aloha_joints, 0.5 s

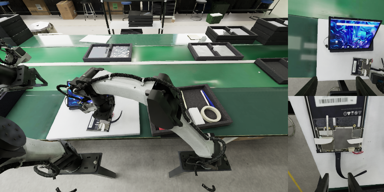R joints 67 138 130 -82 0 -17, 184 150 91, 0 1 -100, 99 -11 0, 31. L joints 40 77 85 -82 21 30, 236 400 265, 44 -10 -89, 8 -99 15, 60. Camera -85 -16 588, 62 -1 -78, -2 -100 0
[0.699, 1.336, 1.488, -1.430, 0.370, 0.529, 0.63, 1.164, 2.407, 2.264, -1.424, 0.001, -0.294, 0.32]

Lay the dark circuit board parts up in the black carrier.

[0.699, 1.336, 1.488, -1.430, 0.370, 0.529, 0.64, 1.164, 2.401, 2.097, -1.262, 0.006, -0.286, 0.34]
